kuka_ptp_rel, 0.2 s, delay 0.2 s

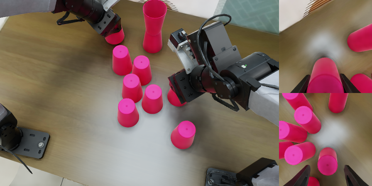R joints 42 69 47 -39 0 -1, 214 -109 114, 36 34 -87, 69 -73 0, 64. L joints -25 98 65 -26 7 11, 372 118 78, 40 -31 -86, -61 -79 0, 50. Camera -96 -68 705, 39 9 -92, 21 -98 -1

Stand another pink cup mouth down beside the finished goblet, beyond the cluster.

R: PTP_REL {A1 -0.32, A2 1.81, A3 -4.04, A4 5.83, A5 -0.16, A6 -0.31}
R: GRIP(64.2)
L: PTP_REL {A1 -0.02, A2 1.01, A3 -0.08, A4 0.00, A5 -0.16, A6 -0.51}
L: GRIP(48.0)
